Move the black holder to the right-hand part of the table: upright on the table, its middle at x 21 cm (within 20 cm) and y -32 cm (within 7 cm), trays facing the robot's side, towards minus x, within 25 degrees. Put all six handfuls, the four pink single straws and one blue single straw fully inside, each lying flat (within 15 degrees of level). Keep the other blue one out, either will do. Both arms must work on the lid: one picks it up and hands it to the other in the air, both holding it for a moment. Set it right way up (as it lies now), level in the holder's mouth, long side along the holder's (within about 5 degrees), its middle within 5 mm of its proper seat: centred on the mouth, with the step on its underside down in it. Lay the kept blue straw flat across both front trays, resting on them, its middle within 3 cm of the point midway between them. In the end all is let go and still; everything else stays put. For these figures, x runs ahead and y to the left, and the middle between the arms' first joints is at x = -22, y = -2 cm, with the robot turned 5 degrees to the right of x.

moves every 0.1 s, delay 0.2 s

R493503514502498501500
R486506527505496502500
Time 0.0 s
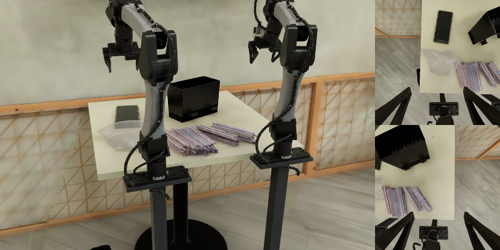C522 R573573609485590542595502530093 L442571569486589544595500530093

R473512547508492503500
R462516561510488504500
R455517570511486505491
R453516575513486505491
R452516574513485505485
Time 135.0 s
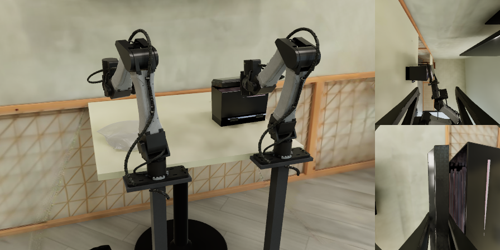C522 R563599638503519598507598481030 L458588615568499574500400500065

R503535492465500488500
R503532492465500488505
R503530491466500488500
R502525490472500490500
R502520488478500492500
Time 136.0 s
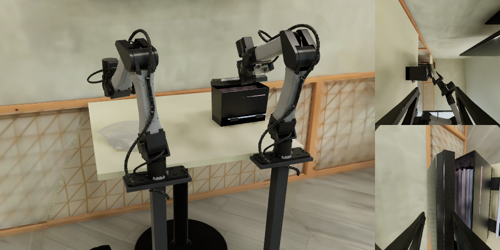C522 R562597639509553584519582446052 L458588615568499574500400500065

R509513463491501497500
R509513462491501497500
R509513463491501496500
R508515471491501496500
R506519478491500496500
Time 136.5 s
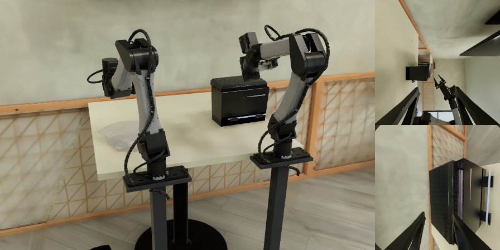C522 R564589630507551586517584449052 L458588615568499574500400500065

R505524485490500496500
R504526488490500496500
R503525490491500496500
R503524491492500496500
R503523491492500496500
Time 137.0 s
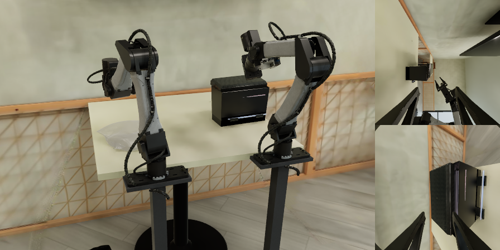C522 R565588626507551585518584448052 L458588615568499574500400500065

R503523491492500496500
R502521492493500497500
R502515494495501498500
R501508497497501499500
R501504499
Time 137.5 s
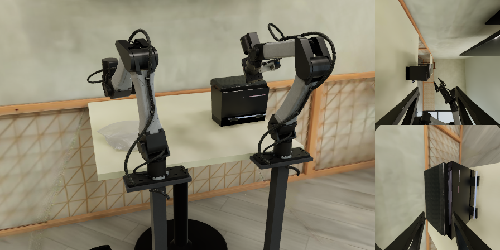C522 R565593624508556582520580443052 L458588615568499574500400500065

hold
hold
hold
R492503507495494502500
R484505512490487504500
R477500526485480508500
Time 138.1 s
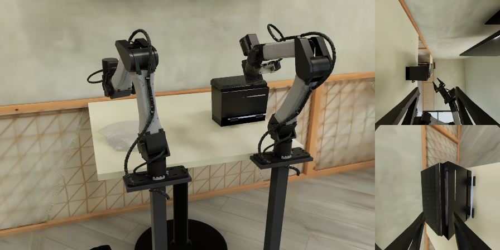C522 R565595624509558581520579442052 L458588615568499574500400500065

R473490537483476512500
R473485546482477513479
R473488546480479512479
R474497543479484508466
R475503539479490503477
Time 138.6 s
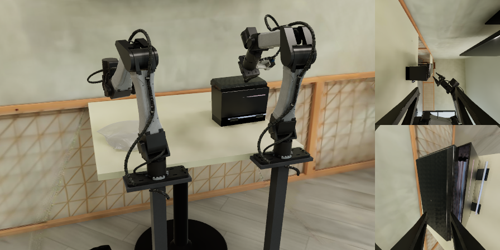C522 R559595641489575566524566429032 L458588615568499574500400500065

R478509536480494499481
R483511536481498497493
R486514529485498497500
R488517522488498497500
R494520510489498497500
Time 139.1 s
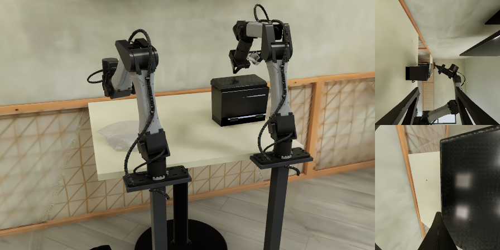C522 R551597663485586548528551418000 L458588615568499574500400500065

R496520507492499498500
R499515502494499499500
R499510500496499500500
R499503501
R498499502
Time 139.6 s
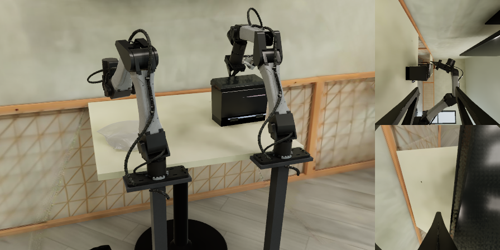C522 R550605666488591539530541414000 L458588615568499574500400500065

R498498502
R498498502
R498498502
R498498502
R498499502
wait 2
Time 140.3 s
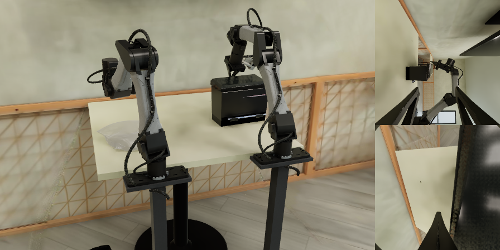C522 R550605667488591539530541414000 L458588615568499574500400500065

hold
hold
hold
hold
hold
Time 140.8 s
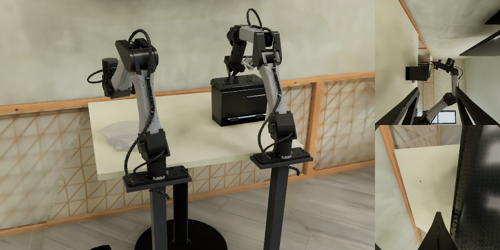C522 R549605667487591538530541414000 L458588615568499574500400500065

hold
R503499497499500499500
R504499494498500498500
R505500490496500498500
R506500487495500497500
R507500485494501497500
R507501485495501497500
R508502484494501497500
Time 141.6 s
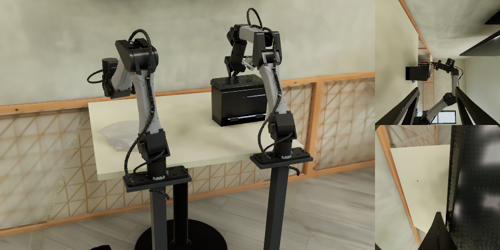C522 R550605664487593535531537413000 L458588615568499574500400500065

R509502482494501497500
R509502480493501496500
R509503478492501496500
R509503479492501496500
R509503480492501497500
R509503480493501497500
R509503480493501497500
R508503480493501497500
R508503480493501497500
R507503481493501497500
R506502483494501497500
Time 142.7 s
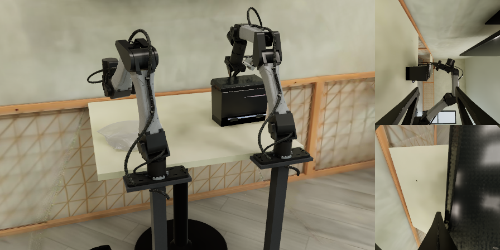C522 R550605663488593534532536412000 L458588615568499574500400500065

R504501490496501498500
R502496501
R500493506504501500500
R500494506504500500500
R499494506504500500500
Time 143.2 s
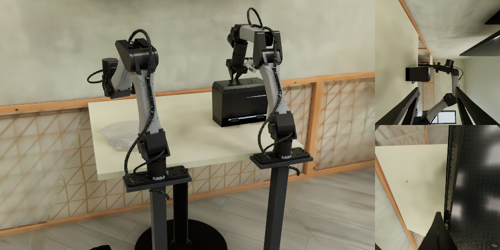C522 R552607657491596525532527409000 L458588615568499574500400500065

R499495506503500501500
R498496506503500501500
R498497505
R498497505
R498497505
R498497505
R498497504
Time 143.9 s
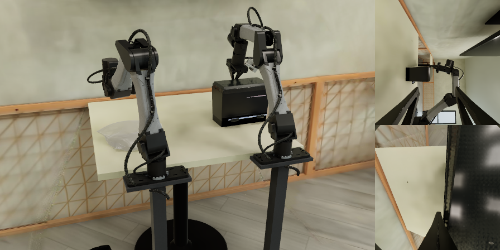C522 R553607657491596526532528409000 L458588615568499574500400500065

R499497503
R499498502
R499498502
R499498501
hold
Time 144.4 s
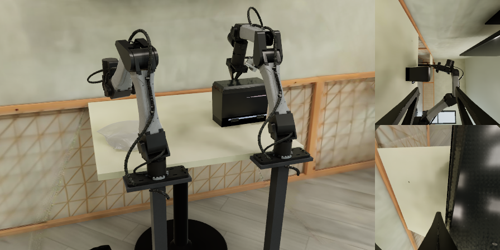C522 R552607658491596528532529410000 L458588615568499574500400500065

hold
R500502499
hold
R499495501502500501500
R497488504504500502500
R497479507508500504500
R497472509511500505500
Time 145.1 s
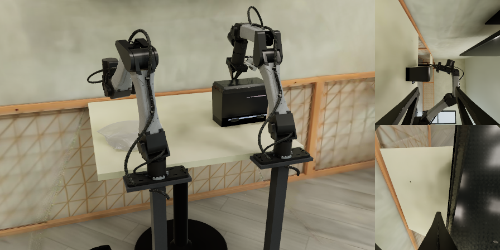C522 R552605659491595529532530410000 L458588615568499574500400500065

R498462506517499507500
R499457503522499509500
R506463487526499510500
R512468479531500511500
R518480465531503508514
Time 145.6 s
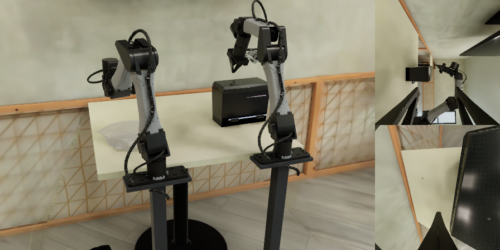C522 R552592657484587547529549418000 L458588615568499574500400500065

R520484462532506505507
R524493462528513499506
R530500462524521493500
R527505465520523489519
R523510464517524488517
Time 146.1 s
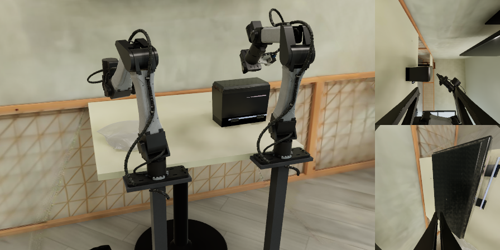C522 R562590633488568572521573435008 L458588615568499574500400500065

R515511474511517490540
R509512482507511493532
R507508494504507495516
R505508499501505497500
R504507502501504497500
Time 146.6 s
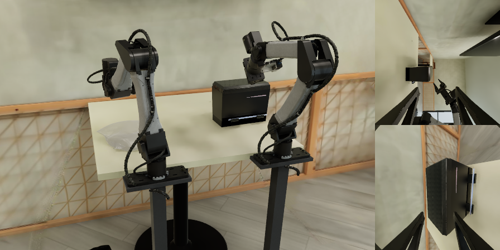C522 R565592620505558582520579443055 L458588615568499574500400500065

R502507503500502498500
R501508503
R500508502
R500508502
R500507502
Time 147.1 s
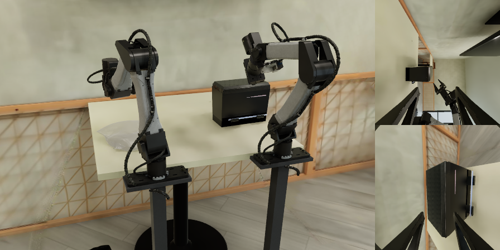C522 R566592621508557582519580443056 L458588615568499574500400500065

R499504501
hold
hold
hold
hold
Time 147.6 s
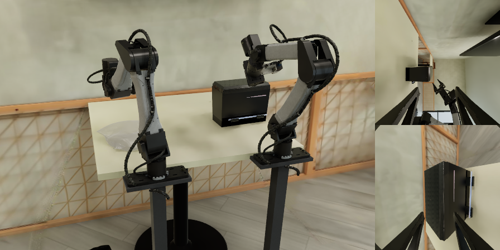C522 R566594621509557582520579443056 L458588615568499574500400500065

hold
hold
hold
hold
hold
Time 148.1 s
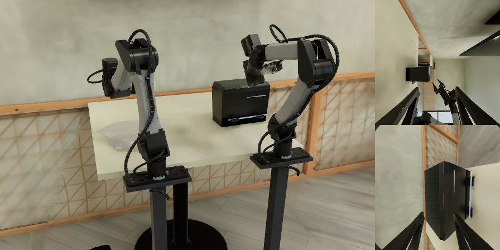C522 R566594621509557582520579443056 L458588615568499574500400500065

hold
hold
hold
hold
hold
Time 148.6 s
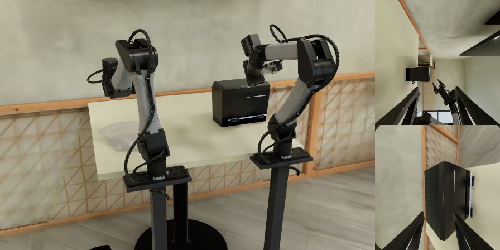C522 R566594621509557582520579443056 L458588615568499574500400500065

done
